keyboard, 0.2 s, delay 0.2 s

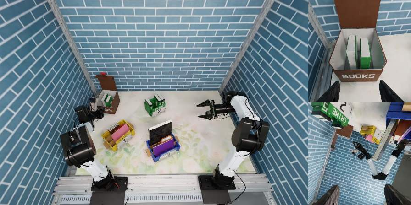R 279 640 474, -93 35 11, 1 34 -94, 64. L -382 746 578, 11 37 92, 99 0 -12, 59. Camera 895, 1 76 65, 100 -1 0

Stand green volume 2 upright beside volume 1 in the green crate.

L> d5 f1 w8 k2 x8
